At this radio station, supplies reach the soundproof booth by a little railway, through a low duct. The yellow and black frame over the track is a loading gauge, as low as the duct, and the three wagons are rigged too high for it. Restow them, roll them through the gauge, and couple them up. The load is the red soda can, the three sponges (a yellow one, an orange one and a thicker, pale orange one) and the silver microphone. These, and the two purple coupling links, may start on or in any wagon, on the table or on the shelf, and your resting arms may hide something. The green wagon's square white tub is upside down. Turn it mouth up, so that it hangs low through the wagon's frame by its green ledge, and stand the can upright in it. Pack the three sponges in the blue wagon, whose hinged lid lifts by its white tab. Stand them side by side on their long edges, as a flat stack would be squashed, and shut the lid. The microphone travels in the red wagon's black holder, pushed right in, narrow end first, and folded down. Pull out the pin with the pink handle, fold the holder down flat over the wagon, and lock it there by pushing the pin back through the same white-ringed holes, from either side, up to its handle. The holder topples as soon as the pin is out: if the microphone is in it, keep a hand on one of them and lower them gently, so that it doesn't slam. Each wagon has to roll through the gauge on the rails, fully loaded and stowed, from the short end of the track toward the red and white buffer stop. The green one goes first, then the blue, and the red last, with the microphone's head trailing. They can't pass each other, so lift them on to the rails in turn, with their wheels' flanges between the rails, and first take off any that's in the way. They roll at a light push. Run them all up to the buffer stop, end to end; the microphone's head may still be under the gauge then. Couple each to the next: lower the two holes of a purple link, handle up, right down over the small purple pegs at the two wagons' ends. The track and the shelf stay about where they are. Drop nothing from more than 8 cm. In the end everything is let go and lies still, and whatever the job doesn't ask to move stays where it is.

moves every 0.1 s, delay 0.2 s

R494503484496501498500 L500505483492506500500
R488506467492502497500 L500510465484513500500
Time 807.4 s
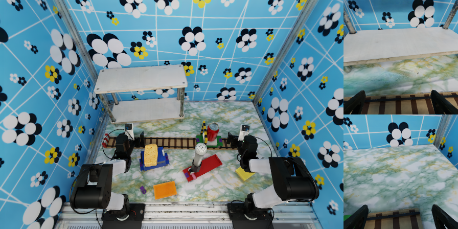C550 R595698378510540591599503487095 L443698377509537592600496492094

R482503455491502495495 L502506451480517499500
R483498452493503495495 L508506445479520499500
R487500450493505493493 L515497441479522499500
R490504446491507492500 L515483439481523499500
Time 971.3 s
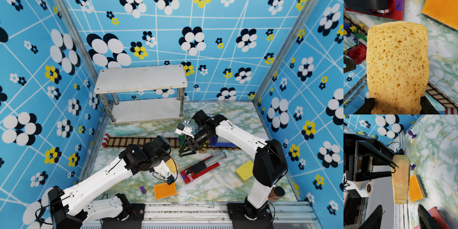C550 R508668333424545453505576565054 L486674331521587545422542453054

R488505501503502500500 L500500500500501500490
R477509501505503501500
R471512495505502501500 L500500500500500500504
R468509488506500501500
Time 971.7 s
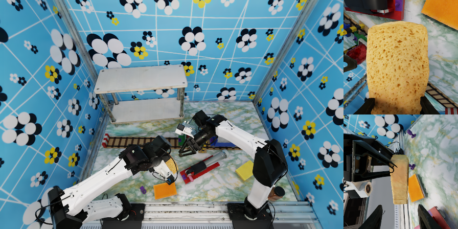C550 R506671333424545453507577563054 L486674331521587545422542453054

R474506489507499500500
R481503492507500500500 L500500500501500500490
R488499499507501501500
R493498502506501501500 L500500500500500500504
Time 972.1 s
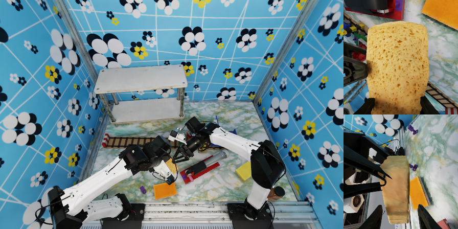C550 R499676327426545451506578562054 L486674331521587545422542453054

R495495504507501501500
R496495503507501501500
R496495503507501501500 L500500500500501500490
R496495503507501501500
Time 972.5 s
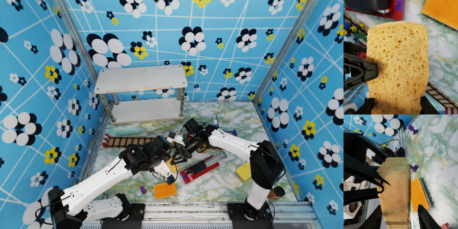C550 R498676327425545451506578562054 L486674331521587545422542453054

R497494502506500501500 L500500500500500500504
R499494501504500501500
R499494500503500501500
R499494500 L500500500500500500490
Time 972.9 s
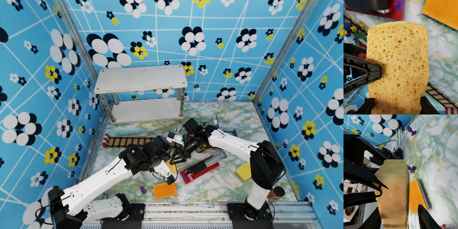C550 R497677327425547453507576565054 L486674331521587545422542453054

R499496500
R500498501 L500500500500500500504
hold
R500499501500500501460
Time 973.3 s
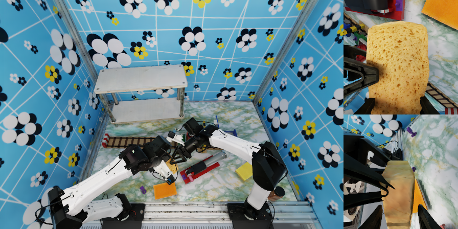C550 R497675327425548454506574567054 L486674331521587545422542453054

R500499501500500501460 L500500500500500500490
R500499501500500500478
R500499501500500500493 L500500500500500500504
R500500501500500500494
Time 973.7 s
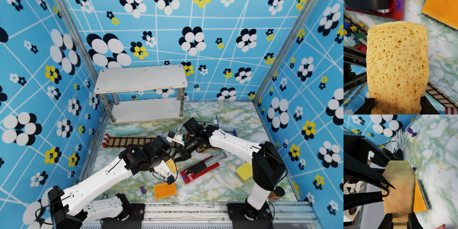C550 R497675327425547454506574567021 L486674331521587545422543453054

R500500501500500500494
R500500501500500500504 L500500500500500500490
R499500500500500500490
R499500500500500500504 L500500500500500500504
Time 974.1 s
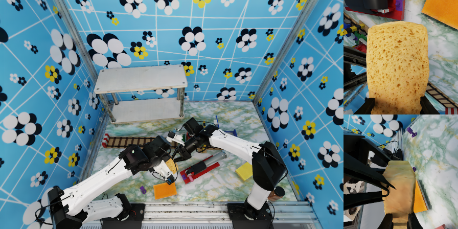C550 R497675327425547454506574567021 L486674331521587545422543453054

hold
hold
L500501500500500500520
L500501500500500500520
